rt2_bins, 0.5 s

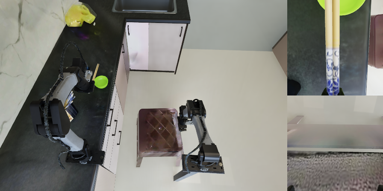R 383 -304 -417, 4 -3 -100, -100 -9 -3, 93. L 346 336 144, 28 3 -96, -1 -100 -3, 10. Camera -158 -16 907, 54 4 -84, 6 -100 -1

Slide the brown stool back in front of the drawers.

0 128 131 128 128 127 128 0 153 120 92 124 127 129 255
